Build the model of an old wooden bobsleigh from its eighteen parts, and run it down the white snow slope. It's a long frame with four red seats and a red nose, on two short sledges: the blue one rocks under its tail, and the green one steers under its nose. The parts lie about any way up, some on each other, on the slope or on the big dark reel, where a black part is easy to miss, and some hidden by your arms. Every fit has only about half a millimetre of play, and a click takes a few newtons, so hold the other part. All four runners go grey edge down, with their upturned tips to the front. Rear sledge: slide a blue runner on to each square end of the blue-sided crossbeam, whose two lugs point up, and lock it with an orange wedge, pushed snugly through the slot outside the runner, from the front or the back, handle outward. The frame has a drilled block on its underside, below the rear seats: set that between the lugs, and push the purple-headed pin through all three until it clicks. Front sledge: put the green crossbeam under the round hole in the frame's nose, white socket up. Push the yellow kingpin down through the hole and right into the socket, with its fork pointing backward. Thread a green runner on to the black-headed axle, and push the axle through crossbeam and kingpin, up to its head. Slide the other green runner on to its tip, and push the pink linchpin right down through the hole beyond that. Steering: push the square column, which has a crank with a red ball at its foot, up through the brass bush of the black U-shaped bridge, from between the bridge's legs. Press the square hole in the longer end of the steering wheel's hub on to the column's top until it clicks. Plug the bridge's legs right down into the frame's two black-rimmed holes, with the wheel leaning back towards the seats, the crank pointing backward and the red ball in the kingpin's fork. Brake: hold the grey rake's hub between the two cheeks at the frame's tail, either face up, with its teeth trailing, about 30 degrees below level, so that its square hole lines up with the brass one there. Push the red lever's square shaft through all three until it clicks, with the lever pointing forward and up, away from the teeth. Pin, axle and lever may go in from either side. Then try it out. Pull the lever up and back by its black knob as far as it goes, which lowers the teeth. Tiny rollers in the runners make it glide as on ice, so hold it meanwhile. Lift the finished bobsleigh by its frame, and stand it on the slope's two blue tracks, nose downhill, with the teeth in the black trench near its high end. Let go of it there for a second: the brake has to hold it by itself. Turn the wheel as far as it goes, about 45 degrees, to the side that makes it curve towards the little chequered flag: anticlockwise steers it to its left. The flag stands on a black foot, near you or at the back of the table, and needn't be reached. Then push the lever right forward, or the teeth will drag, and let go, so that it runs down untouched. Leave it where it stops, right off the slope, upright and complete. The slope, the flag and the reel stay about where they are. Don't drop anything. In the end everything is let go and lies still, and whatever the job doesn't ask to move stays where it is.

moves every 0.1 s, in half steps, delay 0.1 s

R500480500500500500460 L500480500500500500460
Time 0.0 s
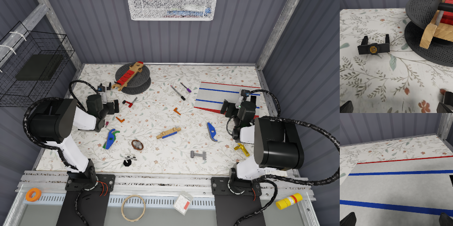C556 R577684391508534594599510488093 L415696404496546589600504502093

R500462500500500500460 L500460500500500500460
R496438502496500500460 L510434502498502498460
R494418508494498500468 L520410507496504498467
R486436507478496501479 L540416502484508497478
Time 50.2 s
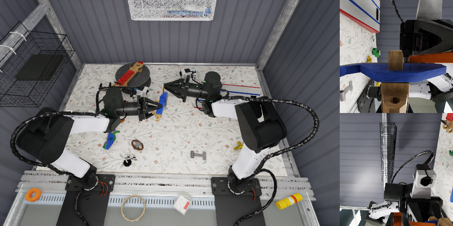C556 R491643381402494516494600500009 L490657364599506510506400499022

R500504490
R500506490
R500508490
R500510490
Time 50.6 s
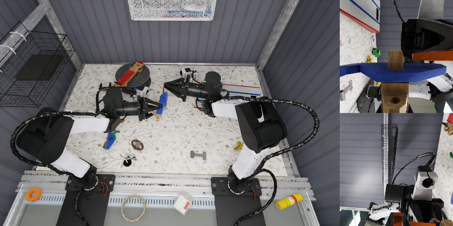C556 R491642381402493517493600502009 L490657364599506510506400500022

R500510490
R502508492
R500504494
R500500494
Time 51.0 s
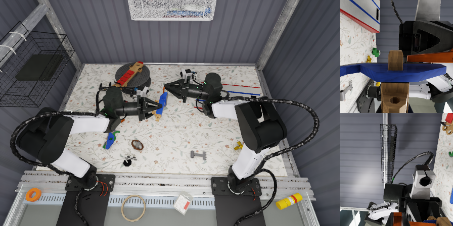C556 R492643381402493517493600501009 L490657364599506510506400500022

R500500496
hold
hold
hold
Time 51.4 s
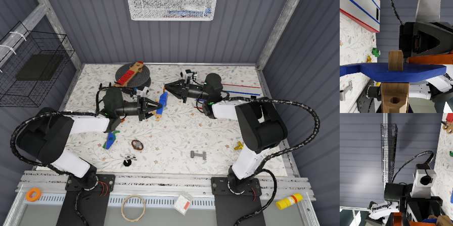C556 R492643380402493517493600501009 L490657364599506510506400500022

hold
hold
hold
hold
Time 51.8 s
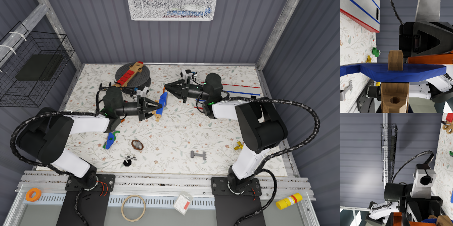C556 R492643380402493517493600501009 L490657364599506510506400500022

hold
hold
hold
hold
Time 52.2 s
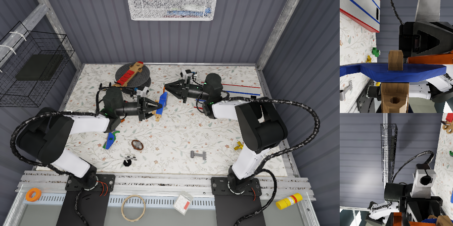C556 R492643380402493517493600501009 L490657364599506510506400500022

hold
R496502498
R494504496
R496506496
R496506498
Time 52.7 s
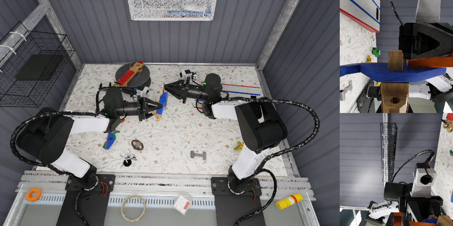C556 R491643380402493517493600500009 L490657364599506510506400500022

hold
hold
hold
hold
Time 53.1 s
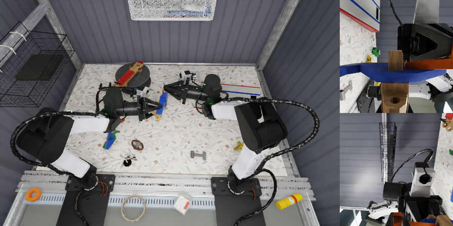C556 R491644379402493517493600500009 L490657363599506509506400500022

hold
hold
hold
hold
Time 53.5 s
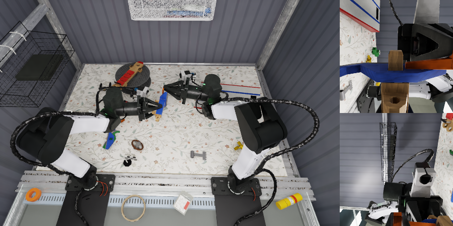C556 R491644379402493517493600500009 L490657363599506509506400500022

hold
hold
hold
hold
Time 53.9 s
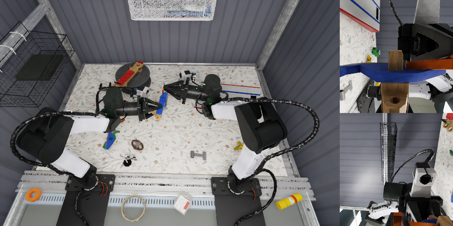C556 R491644379402493517493600500009 L490657363599506509506400500022

hold
R504502502
R506502504
R506502504
R506502504
R504502504
R504502502
R504502502
R506502504
R504502502
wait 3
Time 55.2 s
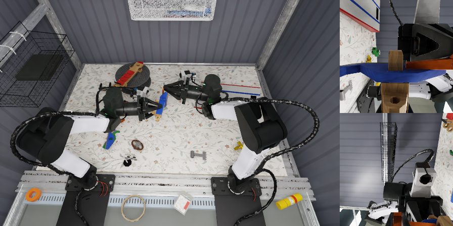C556 R491644379402493517493600501009 L490657363599506509506400500022

hold
hold
hold
hold
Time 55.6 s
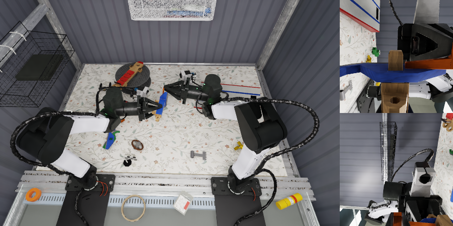C556 R491644379402493516493600501009 L490657363599506509506400500022

hold
hold
hold
R500500502
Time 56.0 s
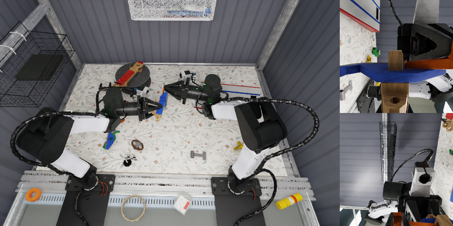C556 R491644379402493516493600500009 L490657363599506509506400500022

R500502504
R500502502
R500502502
hold
R500500500
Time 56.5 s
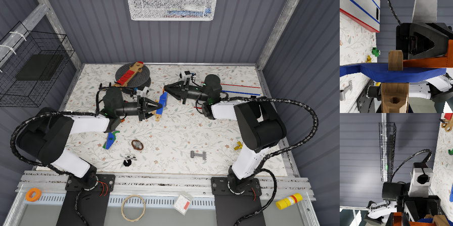C556 R491645380402493517493600500009 L490657364599506510506400500022

R500502500
R500504500
R496506498
R494506496
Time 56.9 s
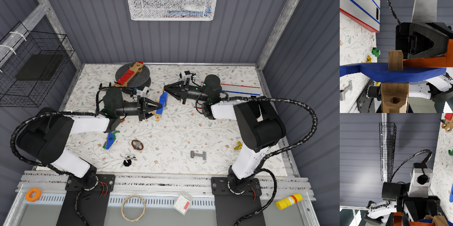C556 R491645380402493517493600501009 L490657364599506510506400500022

R496504494
R496504496
R498504498
R498502498
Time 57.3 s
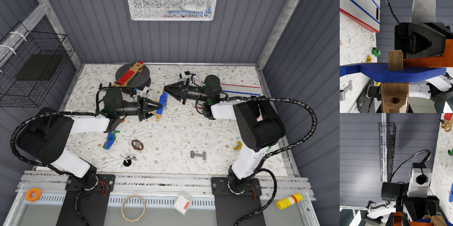C556 R491645380402493517493600501009 L490657364599506510506400500022

R498502498
hold
R498510500
R498516502
R498522502
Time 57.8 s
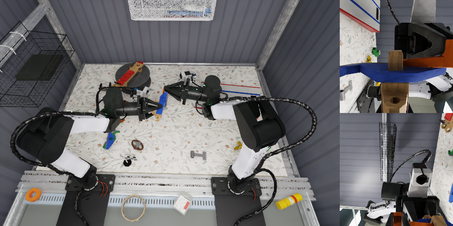C556 R491645380402493517493600501009 L490657364599506510506400500022

R496528500
R496524498
R496524498
R498518500
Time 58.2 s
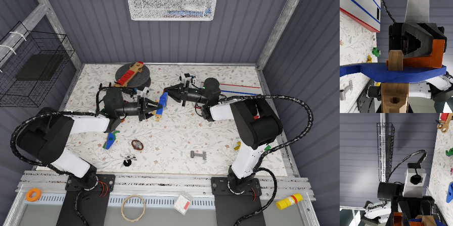C556 R491649380402493517493600501009 L490658364599507510507400500022

R498512500
R498510500
R498512500
R498514500
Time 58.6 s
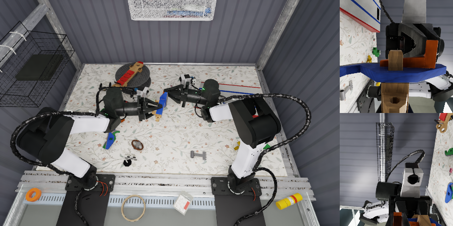C556 R491650380402492517492600502009 L490658364599507510507400500022

R498518500
R496520500
R496520502
R498518502
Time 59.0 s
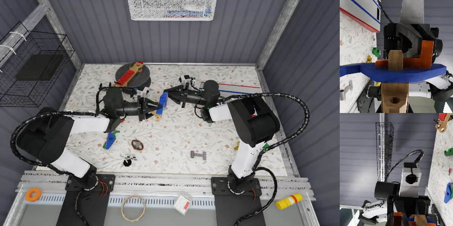C556 R491651380402492517492600502009 L490658364599507510507400500022

R498514502
R498512500
R498512500
R498512502
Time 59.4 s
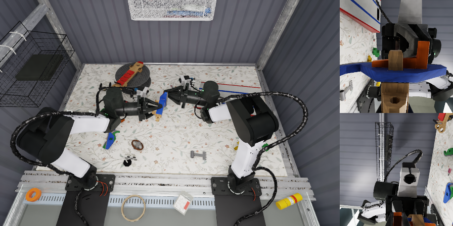C556 R491652380402492517492600502009 L490658364599507510507400500022

R498512502
R498512502
R498512502
R498512502
R498510502
R498510500
R498510500
R498508500
R498508500
R498508500
R500508500
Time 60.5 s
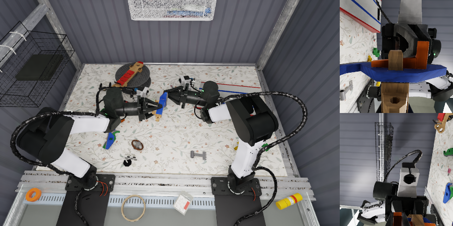C556 R491652380402492517492600502009 L490658364599507510507400501022

R500508500
R500506500
R500506500
R500506500
R500504500
R500504500 L502496498
R500504500
L500496500
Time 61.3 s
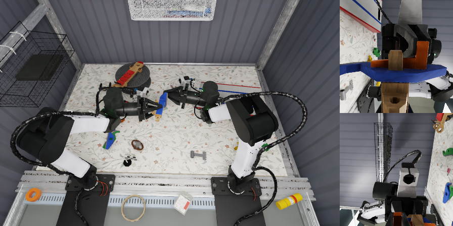C556 R490652380402492517492600501009 L490658364599507510507400502022

L500496500
R500504500498502500492 L500496500
R500504500 L500496500
R500504500496502498492 L500494500
R500502500 L500494500
R500502502496502498492 L502492500
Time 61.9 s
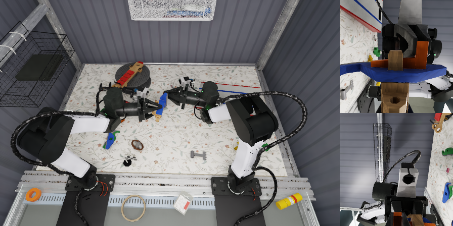C556 R490653380402493518493600501009 L490659364599508510507400502022

L502492500
L500490500
L500490500
L500490500
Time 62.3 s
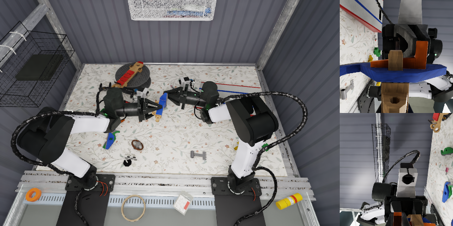C556 R490654380402494518493600499009 L490659364599508510508400502022

L500490500
L500490500
L500492500
L500492500
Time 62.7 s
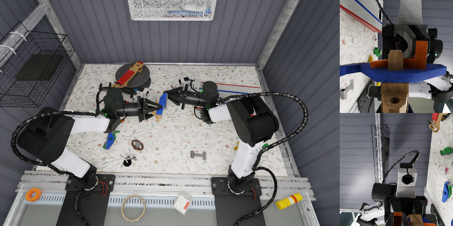C556 R490654380402494518494600499009 L490659364599508510508400502022

L500492500
L500492500
L500492500
L500494500
L500494500
L502494500
L502494500
L500494500
L500494500
L500494500
L500494500
L500494500
R500498500498500500514 L500494500
R500492500498500500509 L500494500
R504490502498502500506 L500496500
R506488504
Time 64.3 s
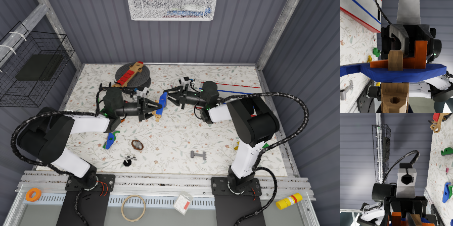C556 R490653380402494519494600499019 L490658364599507510507400501022

R506490504
R504490504
R502492502
R502492502
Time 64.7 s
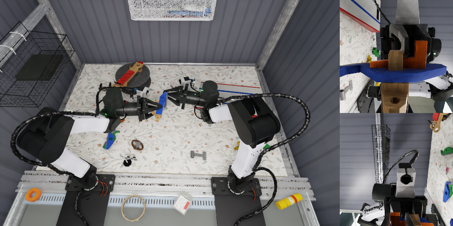C556 R490653380402494519494600498016 L490658364599506510506400500022

R502492502
R502492502
R502492502
R502492502
R500492502
R500492502
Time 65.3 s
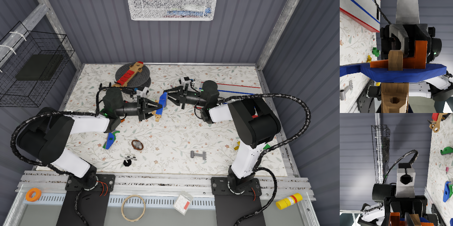C556 R490653380402495519494600497016 L490658364599506510506400500022

R500492502
R500492502
R500492502
R516494497
R530496495502498500500
R557502487
R577508476502492500500 L500508502
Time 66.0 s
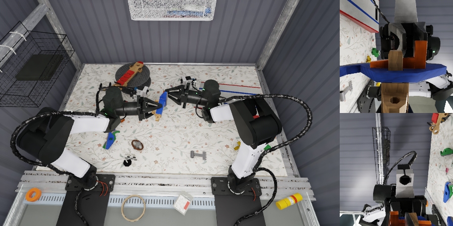C556 R492652380402495520494600497017 L490657364599506510506400498022

R570500493504502498500 L507526528494492510490
R555486516510514496500 L514542553497486516490
R527472511516510497500 L514544551495486516490
R523486523514518491500 L513548565499482520490
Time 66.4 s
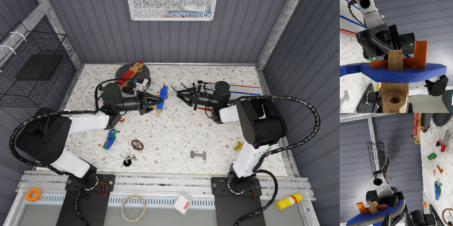C556 R505659384404501529497599486017 L491649367599500510502402483022

R528498539511526487500 L511554576501480524490
R540506550509532480500 L516552591507476526490
R544508554511534475500 L516554593509476528490
R548508552511534471500 L514560591509474532490
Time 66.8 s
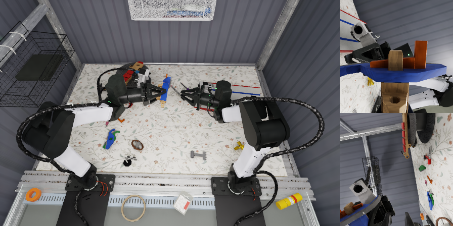C556 R510664389409510540502598480017 L494646375599501515506405470022

R550508550511532467500 L512562590510474534490
R554510542508530466500 L510562588510476534490
R556512538508528462500 L508566586510476536490
R557512529508524460500 L506572582508478536490
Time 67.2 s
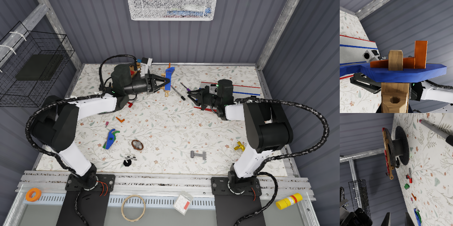C556 R520674396422530555515594470017 L498643389596505527518414453022

R559512523506522458500 L504574580508478538490
R561510517506518456500 L505576574508480540490
R561506511506514454500 L507580568508482542490
R560502503506508452500 L509586560506484544490
